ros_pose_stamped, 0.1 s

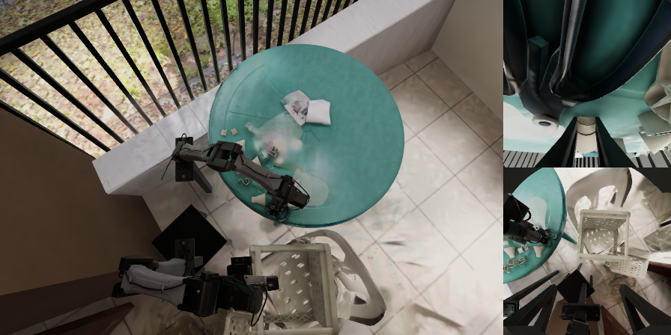R 274 -268 314, 44 3 -90, 3 -100 -2, 92. L 425 63 14, 11 27 -96, -93 36 0, 25. Camera 279 -166 1180, 2 27 -96, 100 -7 0
right_pose: {position: {x: 0.2745, y: -0.2682, z: 0.3140}, orientation: {x: -0.974, y: -0.011, z: -0.228, w: 0.013}}
right_gripper: {position: 0.0920}
left_pose: {position: {x: 0.4251, y: 0.0629, z: 0.0145}, orientation: {x: -0.560, y: 0.815, z: 0.081, w: 0.122}}
left_gripper: {position: 0.0245}

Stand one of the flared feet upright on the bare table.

right_pose: {position: {x: 0.2744, y: -0.2682, z: 0.3141}, orientation: {x: -0.973, y: -0.011, z: -0.228, w: 0.013}}
left_pose: {position: {x: 0.4242, y: 0.0623, z: 0.0163}, orientation: {x: -0.560, y: 0.816, z: 0.084, w: 0.119}}
left_gripper: {position: 0.0000}
